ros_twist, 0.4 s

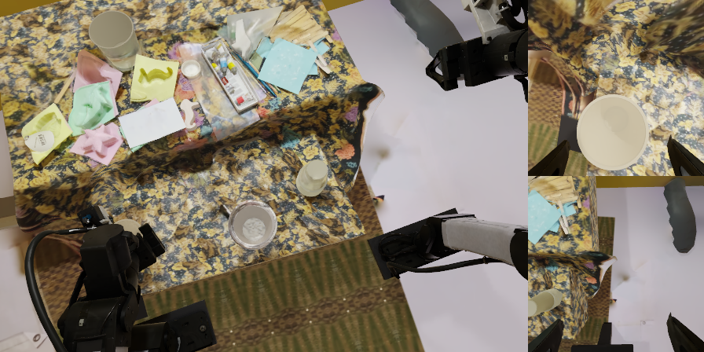R 278 -357 324, 48 0 -88, -2 -100 0, 92. L 213 300 128, 57 10 -82, 19 -98 1, 90. Camera 68 59 848, 24 -9 -97, -33 -94 0

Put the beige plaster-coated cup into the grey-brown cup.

right_twist: {linear: {x: 0.000, y: 0.000, z: 0.000}, angular: {x: 0.00, y: 0.00, z: 0.00}}
right_gripper: {position: 0.092}
left_twist: {linear: {x: 0.017, y: 0.005, z: -0.028}, angular: {x: 0.00, y: 0.00, z: 0.00}}
left_gripper: {position: 0.090}
